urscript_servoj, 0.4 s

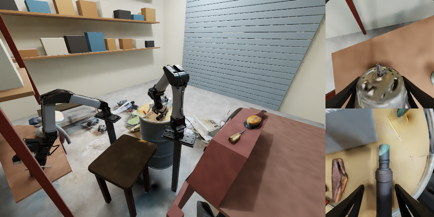R joints 57 92 46 -33 18 64, 194 -88 22, 35 -3 -94, -14 -99 -3, 69. L joints 165 146 74 19 12 13, -483 463 -136, -50 34 -79, 55 84 1, 85. Camera -638 -481 592, 79 36 -49, 42 -91 0
servoj([0.9955, 1.6086, 0.8088, -0.5845, 0.3221, 1.1114]) # right
rq_move(63) # right
servoj([2.8760, 2.5432, 1.2836, 0.3276, 0.2029, 0.2330]) # left
rq_move(18) # left

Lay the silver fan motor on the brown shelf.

servoj([0.9993, 1.6162, 0.7882, -0.5884, 0.3260, 1.1138]) # right
rq_move(228) # right
servoj([2.8756, 2.5452, 1.2820, 0.3502, 0.1976, 0.2367]) # left
rq_move(0) # left
